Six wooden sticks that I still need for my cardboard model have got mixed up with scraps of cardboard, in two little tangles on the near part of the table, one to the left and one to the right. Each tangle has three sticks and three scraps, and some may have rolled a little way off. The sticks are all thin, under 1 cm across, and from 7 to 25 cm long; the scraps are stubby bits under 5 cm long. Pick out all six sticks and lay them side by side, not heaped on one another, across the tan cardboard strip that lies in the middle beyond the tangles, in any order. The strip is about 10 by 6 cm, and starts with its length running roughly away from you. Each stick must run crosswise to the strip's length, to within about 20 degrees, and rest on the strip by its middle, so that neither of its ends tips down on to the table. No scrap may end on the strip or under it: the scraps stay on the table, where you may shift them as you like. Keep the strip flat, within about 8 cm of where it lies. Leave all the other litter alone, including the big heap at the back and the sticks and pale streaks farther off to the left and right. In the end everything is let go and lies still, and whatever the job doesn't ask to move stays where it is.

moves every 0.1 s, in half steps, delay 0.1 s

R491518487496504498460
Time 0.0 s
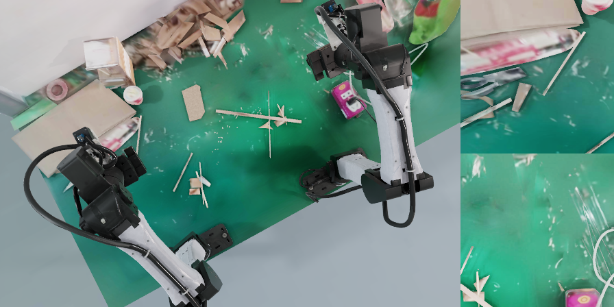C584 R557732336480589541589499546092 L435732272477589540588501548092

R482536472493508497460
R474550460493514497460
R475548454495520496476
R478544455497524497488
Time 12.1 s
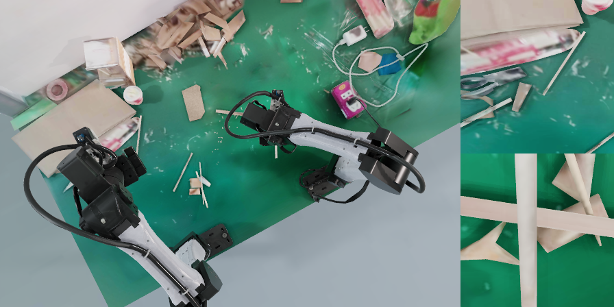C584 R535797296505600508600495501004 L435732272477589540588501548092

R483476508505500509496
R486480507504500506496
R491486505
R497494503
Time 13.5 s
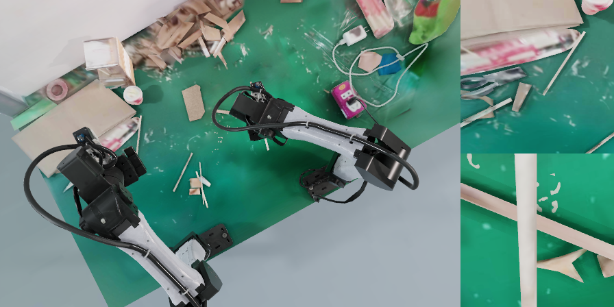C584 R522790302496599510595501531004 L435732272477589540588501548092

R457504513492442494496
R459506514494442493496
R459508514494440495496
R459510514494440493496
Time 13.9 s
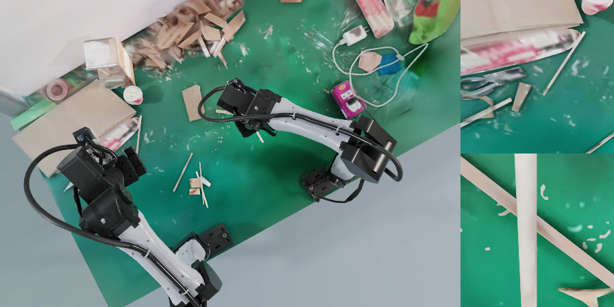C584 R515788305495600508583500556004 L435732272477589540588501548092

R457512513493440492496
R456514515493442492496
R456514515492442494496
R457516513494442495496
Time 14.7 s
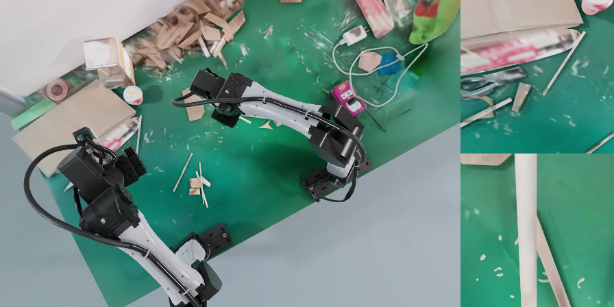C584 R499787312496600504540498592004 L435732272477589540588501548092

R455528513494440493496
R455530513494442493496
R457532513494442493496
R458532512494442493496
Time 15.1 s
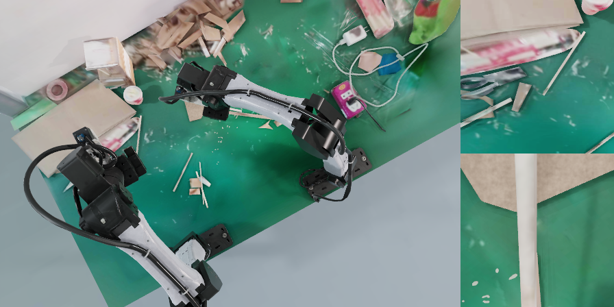C584 R492789316497600503514497599004 L435732272477589540588501548092

R456532511494440493496
R459544508494444493496
R465554504494452493496
R475558497493460490496
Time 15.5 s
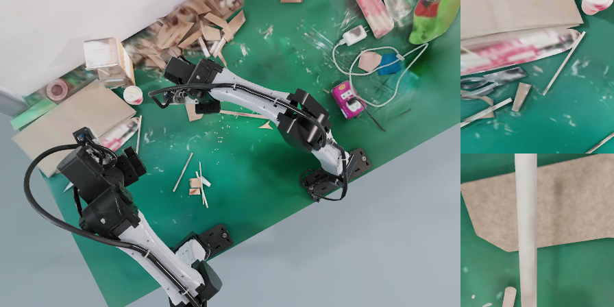C584 R485791320498600502489497599004 L435732272477589540588501548092

R485556493494472493496
R493552490494482493496
R499548488494490495496
R501554487494494493496
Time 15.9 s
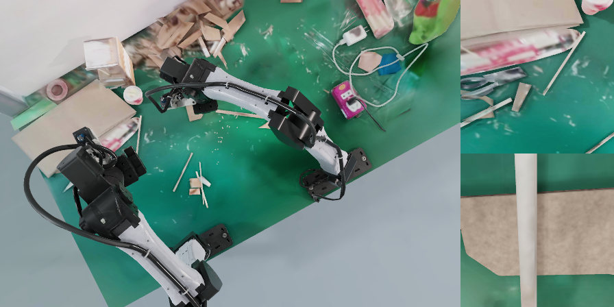C584 R483794321498600502479498598004 L435732272477589540588501548092

R504556486494494493496
R510562483493496490496
R513564482492496490496
R513560480492496490496
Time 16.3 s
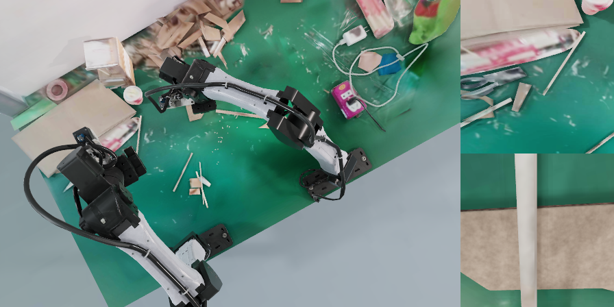C584 R482796322497600503478496598004 L435732272477589540588501548092

R513554480492496490496
R513548480492496490496
R513546482492496490496
R513546482492496490496
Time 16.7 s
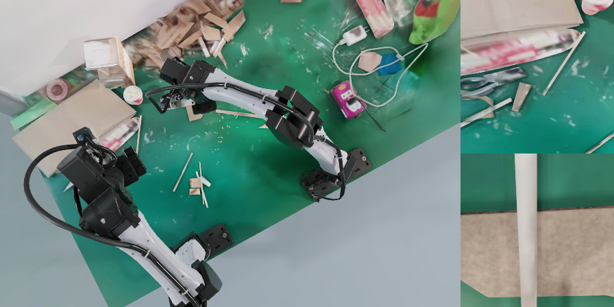C584 R482797321497600503478497598004 L435732272477589540588501548092

R513546482492496490496
R510540483493498492496
R506522487495498496496
R501506494
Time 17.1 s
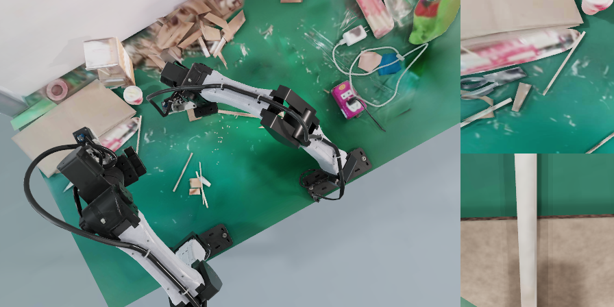C584 R484803319502600500477501597004 L435732272477589540588501548092

hold
hold
hold
R500500500500500500514
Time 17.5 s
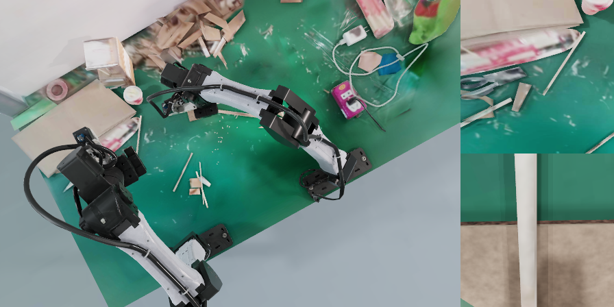C584 R484803319502600499476501597004 L435732272477589540588501548092

R500500500500500500506
hold
hold
hold
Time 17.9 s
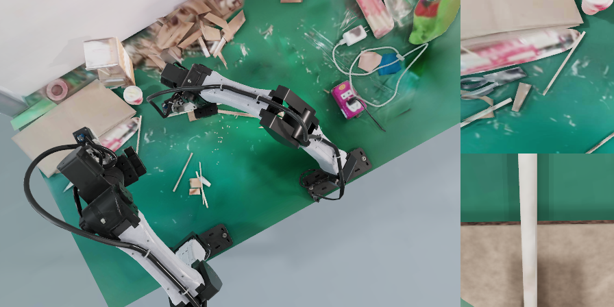C584 R484803319502600499476501597010 L435732272477589540588501548092

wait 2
R497488501501500503500
R494476504504500506500
R491454505506500511500
R488432508508500517500
R510416502509508515500
R534402498508514512500
R561418492504524506525
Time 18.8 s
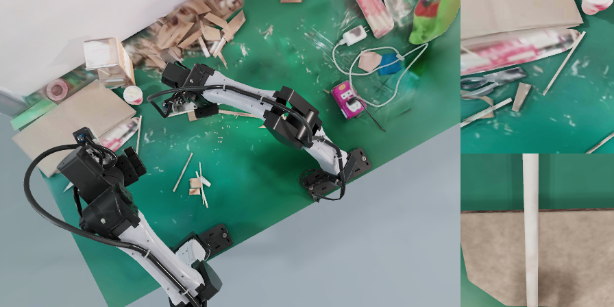C584 R485797318498600501477499597010 L435732272477589540588501548092

R578442491504532502525
R587464491501536498512
R592472495502538496500
R586470499503538499500
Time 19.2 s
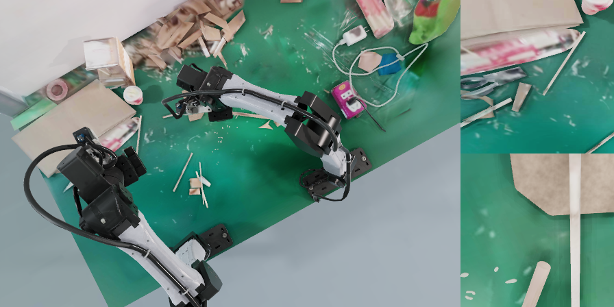C584 R499794314502600499489502599034 L435732272477589540588501548092

R574468500504536502500
R556470503505530502500
R541478505507526503500
R535486505507522503500
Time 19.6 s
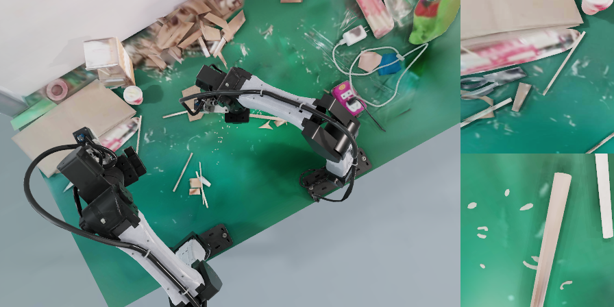C584 R509793312505600497502503600034 L435732272477589540588501548092

R533490508505520502500
R529488509506518505500
R524486511506516505500
R520482509506514505500
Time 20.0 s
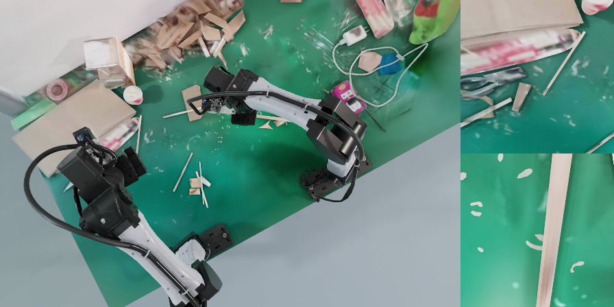C584 R514795311506600496507503600034 L435732272477589540588501548092

R517484510506514505500
R517484510506514505500
R517484510506514505500
R513482510506512505500
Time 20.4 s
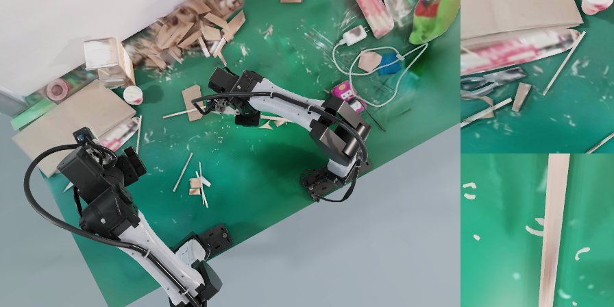C584 R517796311507600496511503599034 L435732272477589540588501548092

R506480511506510505500
R503478512506508505500
R501478512508508506500
R501478512508508506500
R501478512506508505500
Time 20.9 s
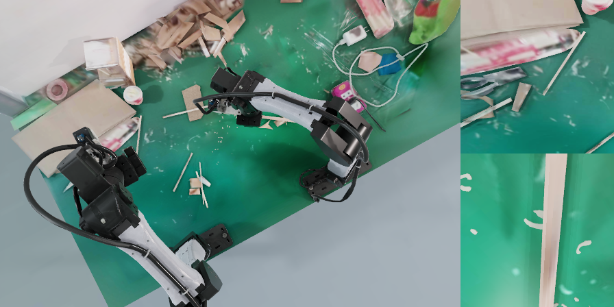C584 R517796310506600496512503599034 L435732272477589540588501548092

R501482512506506505500
R502490510
R502494505
hold
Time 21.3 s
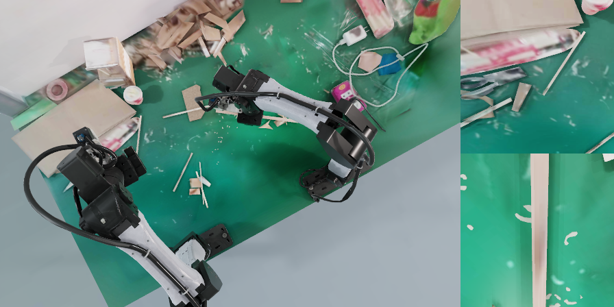C584 R517793312504600498515502599034 L435732272477589540588501548092

hold
hold
hold
R498526504500500500490
R496552505500500500490
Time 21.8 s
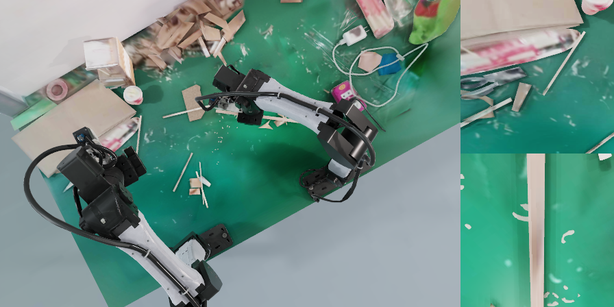C584 R517794312502600499515500599029 L435732272477589540588501548092

R502568501497500497495
R509576495495500491500
R512572492493500490500
R513562491493500490500
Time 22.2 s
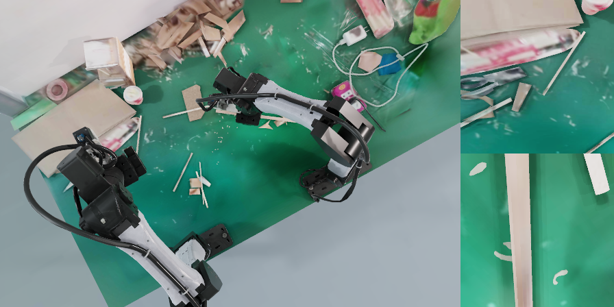C584 R516802313500600501515499599025 L435732272477589540588501548092

R510544492493500490500
R508530493495500491500
R508524493494500493475
R508524493494500493475
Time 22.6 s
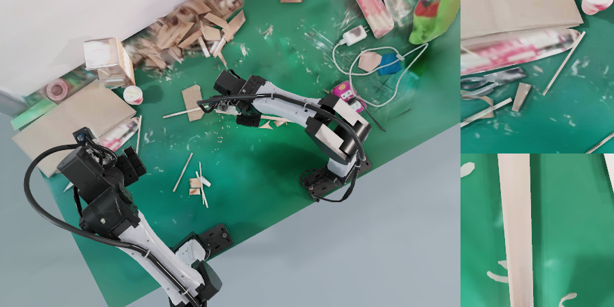C584 R516804313500600501516499599008 L435732272477589540588501548092

R508526493494498493493
R508526493494498493493
R508524493494498493493
R503504497494498493493
R498486499494498493493
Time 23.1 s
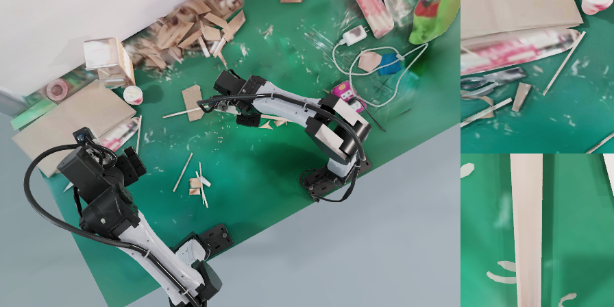C584 R516804313501600501516499599008 L435732272477589540588501548092

R495468502496498494493
R491452505
R485438509
R484426510504498506493
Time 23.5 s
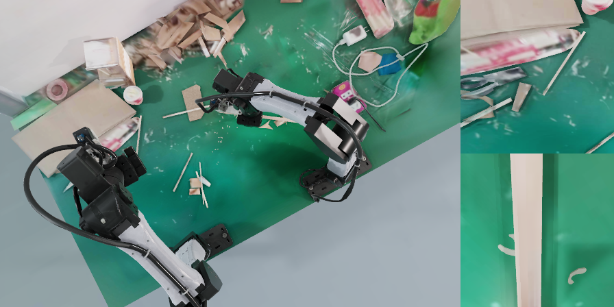C584 R518801312507600496516503599008 L435732272477589540588501548092

R482438510505500509493
R478450514508498512493
R480462511508498512493
R482466510507500510493
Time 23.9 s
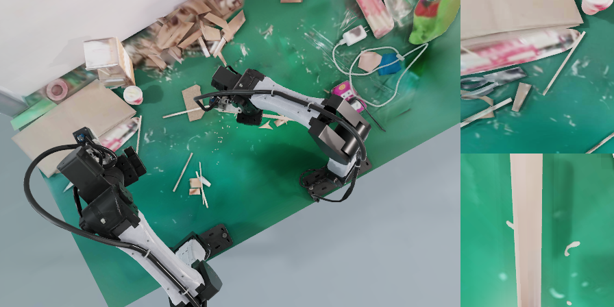C584 R518797312508600496516503599008 L435732272477589540588501548092

R482466510507500510493
R482468510507498510493
R485472509505498509493
R491484505
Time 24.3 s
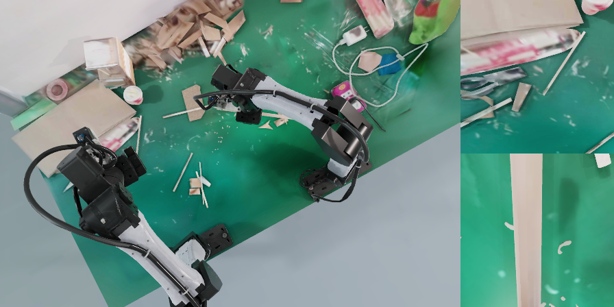C584 R516794313504600498516501599008 L435732272477589540588501548092

R497494501
hold
hold
R470492498500492500493
R443486496499486502493
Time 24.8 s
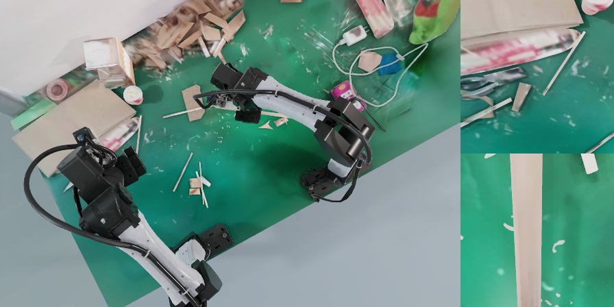C584 R516792313503600499515501599008 L435732272477589540588501548092

R418488496499480502493
R415504488497476497493
R423514485496476494493
R422516487496476494493
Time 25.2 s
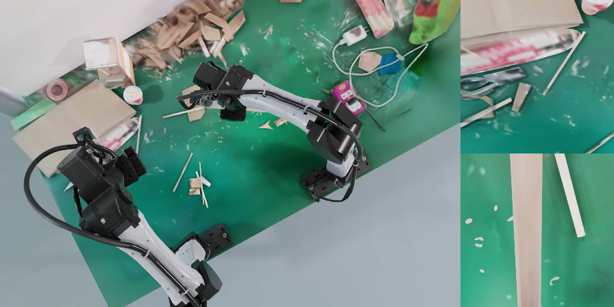C584 R501787314500600501505499600008 L435732272477589540588501548092

R420520488496474494493
R420524488496474494493
R420534488496474494493
R420540488497474497493
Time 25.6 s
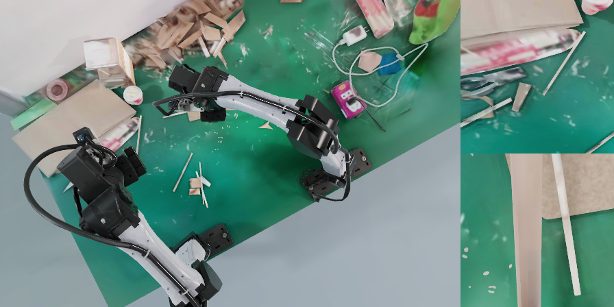C584 R487786313500600501493499600008 L435732272477589540588501548092

R422544489497474497493
R433556488496476494493
R442562487496478494493
R456564487495482491493
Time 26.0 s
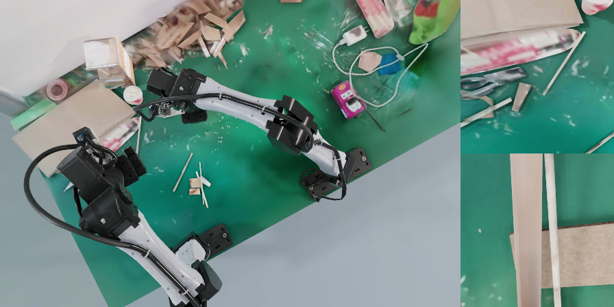C584 R475789313497600502483498598008 L435732272477589540588501548092

R465560486495484491493
R477550488497488492493
R490552489496492494493
R499554488495494491493
